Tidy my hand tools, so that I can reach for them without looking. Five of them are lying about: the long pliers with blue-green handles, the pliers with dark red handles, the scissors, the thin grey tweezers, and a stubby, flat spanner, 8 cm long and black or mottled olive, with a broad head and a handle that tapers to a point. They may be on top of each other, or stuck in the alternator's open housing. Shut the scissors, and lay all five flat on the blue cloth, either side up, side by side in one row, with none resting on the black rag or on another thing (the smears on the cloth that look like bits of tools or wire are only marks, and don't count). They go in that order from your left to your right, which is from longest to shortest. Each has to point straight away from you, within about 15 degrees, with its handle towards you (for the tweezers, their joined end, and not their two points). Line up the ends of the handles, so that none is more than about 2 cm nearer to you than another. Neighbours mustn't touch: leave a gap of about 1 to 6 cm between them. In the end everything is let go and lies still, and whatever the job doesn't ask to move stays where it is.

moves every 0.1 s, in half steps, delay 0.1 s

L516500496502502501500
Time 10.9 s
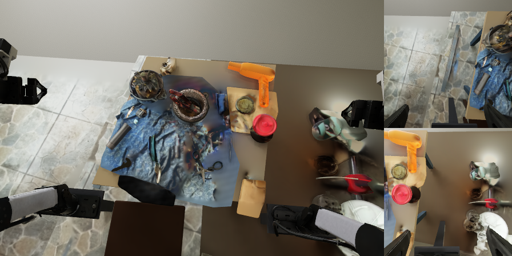C569 R612642309503591542600501492092 L388640324505588547600498495092

L533500490
L557498482505504503500
L570490475507502502500
L569486471509500502500
L567490471506496501500
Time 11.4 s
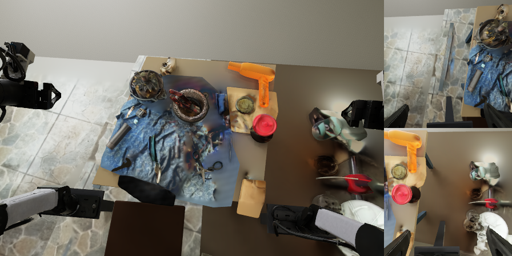C569 R612642309503591542600501492092 L403641321508588547599498487092

L567494471504496501500
L569496471502496500500
L544496477502492500500
L544494479501492498500
L555494479501496498500
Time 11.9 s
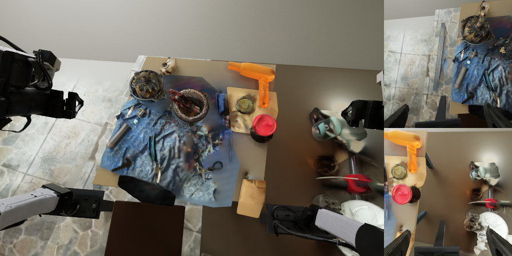C569 R612642309503591542600501492092 L416641316509588546599498484092

L570492475501500496500
L550490486
L551486490503494495500
L560484485502496493500
L576484482500500492500
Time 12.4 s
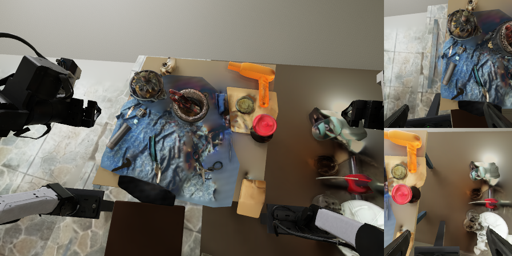C569 R612642309503591542600501492092 L431642311513589543598496479092

L553486489501498494500
L555486489500498492500
L562484485500500492500
L579484479498504490500
L558488486498500492500
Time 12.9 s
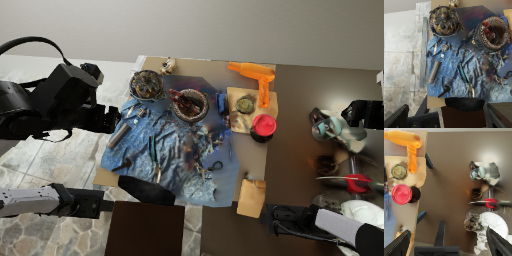C569 R612642309503591542600501492092 L445642306518590539597492475092

L558490486496500493500
L566490482496502491500
L583492478495506489500
L562496483496504491500
L561504481492504494500
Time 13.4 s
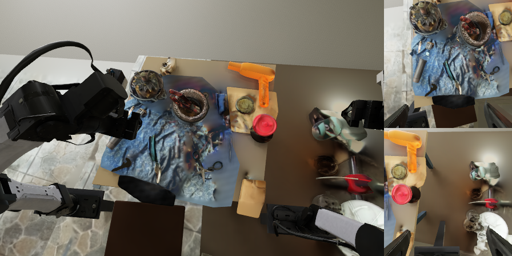C569 R612642309503591542600501492092 L457643303520591535596489473092

L569510479492504492500
L584518474488506493500
L563514481490504494500
L560520484491504496500
L561526481491504496500
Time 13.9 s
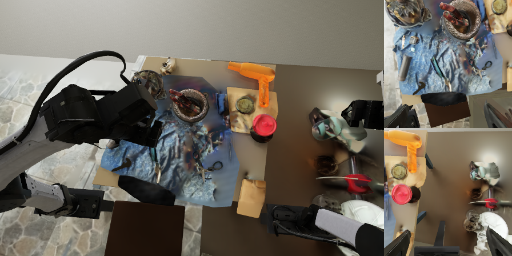C569 R612642309503591542600501492092 L468648300520594528595488471092

L574538476487506497500
L557530482489504498500
L555534483489504498500
L557536482489504498500
L565548480488506501500
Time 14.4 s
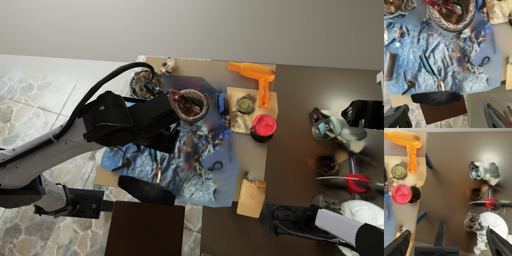C569 R612642309503591542600501492092 L479657296518596521594489469092

L553538483490504500500
L552542483492504500500
L553542483491504498500
L559556480490504500500
L545546483490504502500
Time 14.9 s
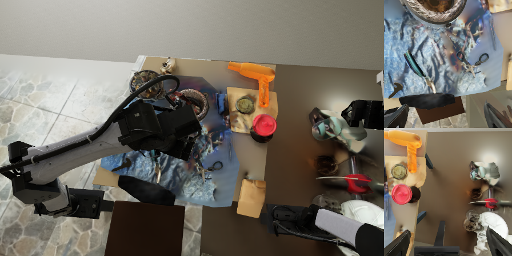C569 R612642309503591542600501492092 L488671293513598514594492467092

L545548483490504502500
L550548484492504502500
L559560482490504502500
L547548482492504502500
L545550483492504502500
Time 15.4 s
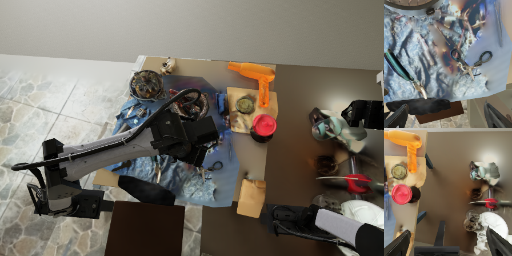C569 R612642309503591542600501492092 L495683291507599508594496466092

L550548484492504500500
L557560482490504500500
L545552483492504502500
L541548484492504502500
L542538486494504499500
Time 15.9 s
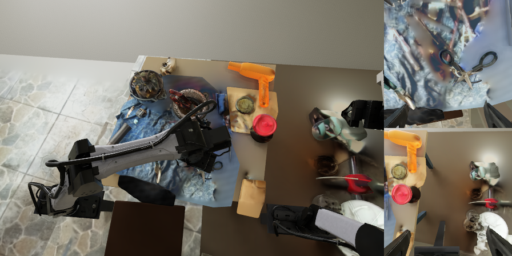C569 R612642309503591542600501492092 L501694289503600504593499464092

L542536488494502499500
L536536485494502501500
L530532487494502501500
L524522488
L520516489496502499500
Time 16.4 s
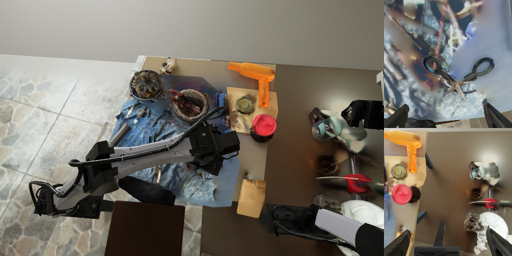C569 R612642309503591542600501492092 L507701288501600501593499463092

L518514489496502501500
L520514489
L520518487494502501500
L518518488
L516514490
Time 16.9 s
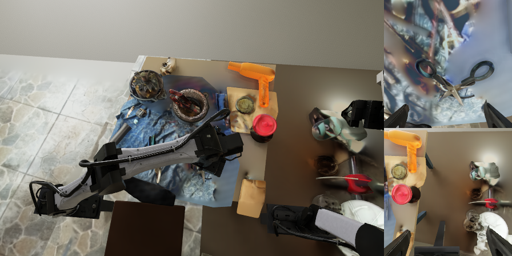C569 R612642309503591542600501492092 L509704288499600500593501463092

L514508490
L512504491
L510502491
L510502491
L510502491
L510502491
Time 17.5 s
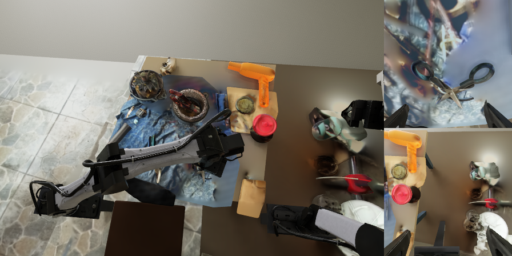C569 R612642309503591542600501492092 L510705287500600500593500463092

L506504492
L503504495
hold
hold
hold
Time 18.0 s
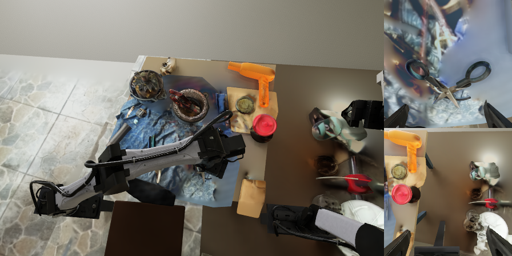C569 R612642309503591542600501492092 L510705287500600499593500462092

L497518497499500504500
L492534494499500506500
L490540492498500509500
L488542493498502509500
L490542494499500506500
L489540497
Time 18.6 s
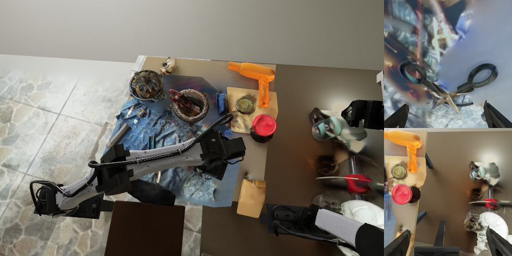C569 R612642309503591542600501492092 L510711286498600498593501462092

L488536495499500506500
L489530497
L496524499500500502500
L500520500500500500500
L502516501500500498500
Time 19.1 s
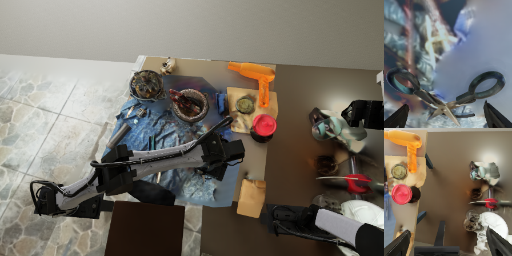C569 R612642309503591542600501492092 L511713286499600499593500462092

L498514500
L494514499
L489514498
L489512498
L489514498
L489514498
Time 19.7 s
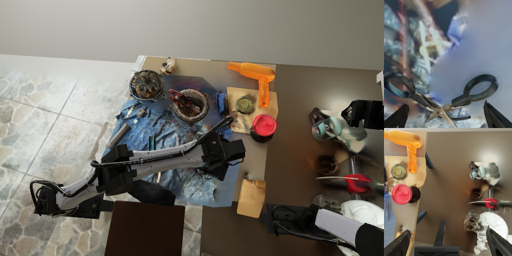C569 R612642309503591542600501492092 L512714286500600499593499462092

L492508500
L494504501
L494504499
L494504499500500502460
L494504499500500502460
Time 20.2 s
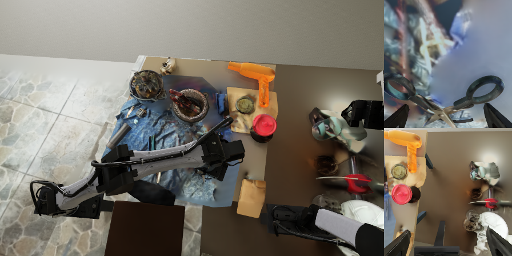C569 R612642309503591542600501492092 L512715285501600497593498462062

L492504502501500504460
L491504504503500503460
L493504504503500503460
L491504504503500503460
L491504504503500503460
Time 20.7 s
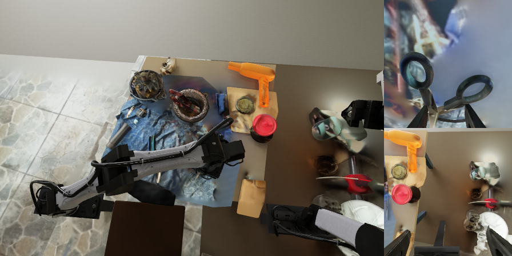C569 R612642309503591542600501492092 L512715285501600497593498462043

L499488506504500501490
L506474509503500497490
L508464508
L514458509504500493490
L521450509506500490490
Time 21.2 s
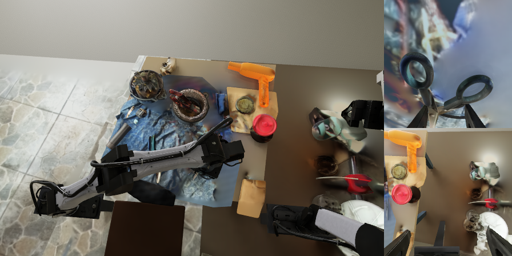C569 R612642309503591542600501492092 L510713285498600497593501462043

L521446509504500491490
L514446509504500493490
L510454506503500495490
L508470506
L514478509502500493490
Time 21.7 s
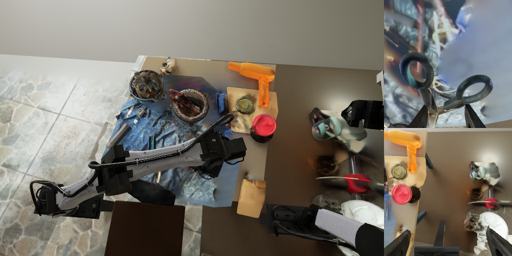C569 R612642309503591542600501492092 L510706285497600497593502462043

L516484508502500493490
L516486506502500493490
L516484506502500493490
L516484506504500493490
L512486505502500493490
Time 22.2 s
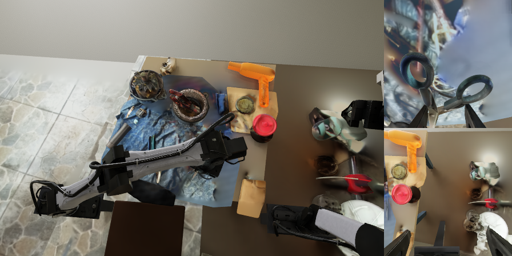C569 R612642309503591542600501492092 L511705285498600497593501462043

L507492504
L505492503
L504492501
L504496499
hold
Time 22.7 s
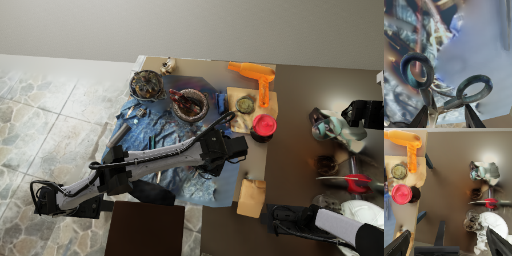C569 R612642309503591542600501492092 L511705285499600498593500462043

hold
L492510500500500502490
L485522497499500504490
L483540496
L489544497
L495530497
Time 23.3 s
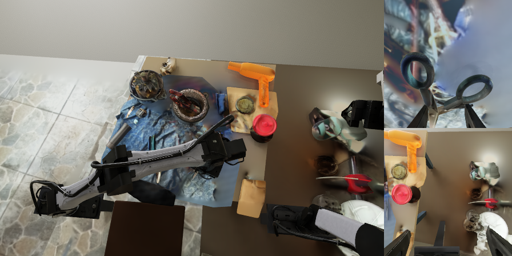C569 R612642309503591542600501492092 L510713285497600497593502462043

L498516499
L498504499501500498534
L494502499500500500534
L489500498500500502528
L491502496
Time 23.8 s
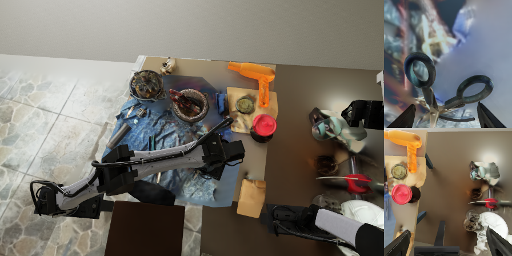C569 R612642309503591542600501492092 L511714286498600498593501462076

L491502496
L491502496
L491502496
L499492506500508498500
L510482516501514496500
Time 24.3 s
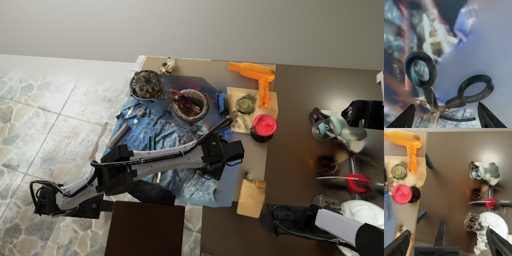C569 R612642309503591542600501492092 L511714285499600498592501462076

L509486519500528498500
L512488524499536496500
L510500526499532496500
L504512524500538500500
L503516520500544500500
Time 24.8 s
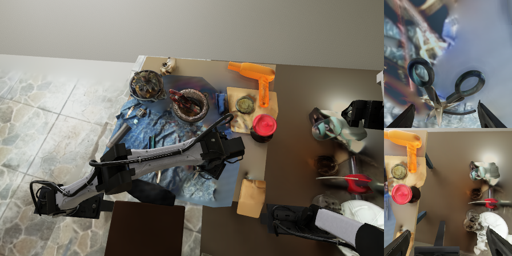C569 R612642309503591542600501492092 L511712288500600499585500447076

L504520509498536500500
L502524501499526502500
L502526500499516502500
L502526500499510502500
L500524500499506502500
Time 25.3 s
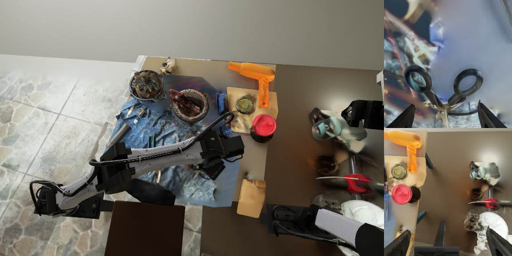C569 R612642309503591542600501492092 L511712288499600498576500435076

L502520500
L502518500
L504516499
L504516499
L504516499
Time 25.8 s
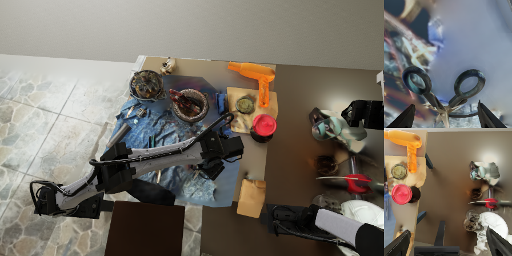C569 R612642309503591542600501492092 L511713288499600498576500435076

L502512500
L504506499
L504502501
L504502501
L504502499
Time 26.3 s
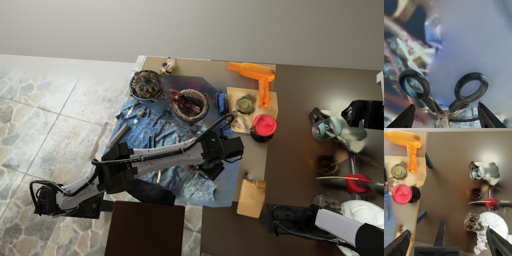C569 R612642309503591542600501492092 L511714288498600498575500434076

hold
hold
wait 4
L500502500500500500460
L500502500500500500460
L496500501500500502460
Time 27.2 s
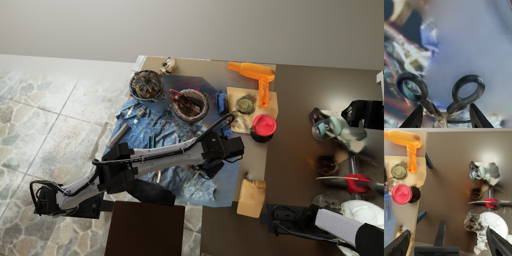C569 R612642309503591542600501492092 L512715288500600497575498434038

L494500501501500504462
L495500503501500504464
L495500503502500501465
L497500503502500501465
L501490504502500500490
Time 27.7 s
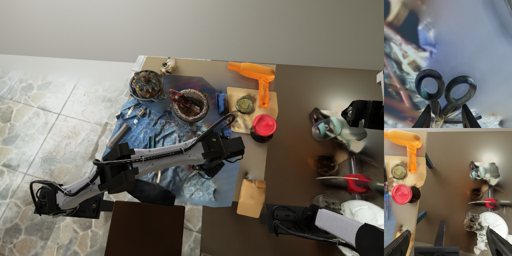C569 R612642309503591542600501492092 L512715288499600497575499434036

L508478506503500495490
L510470506503500495490
L510462506503500495490
L512448505502500493490
L514440505502500491490
L507442502503500495490
L498450500501500498490
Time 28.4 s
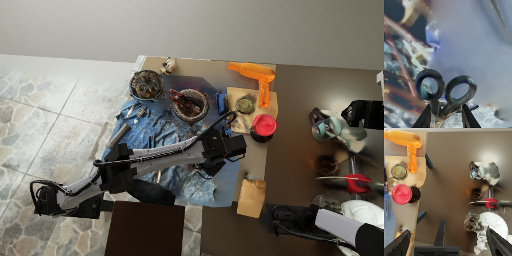C569 R612642309503591542600501492092 L512709288498600498575500434036

L500466500
L504476501
L509476502
L509476502
L509476502
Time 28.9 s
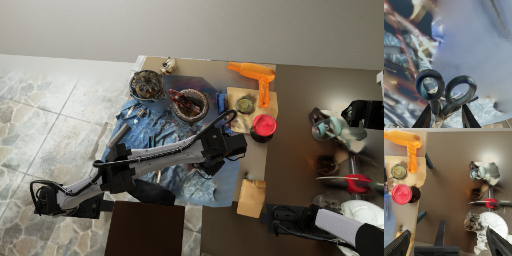C569 R612642309503591542600501492092 L511707288497600498575501434036

L509476502
L506480501
L504486501
L502488500
L502490500
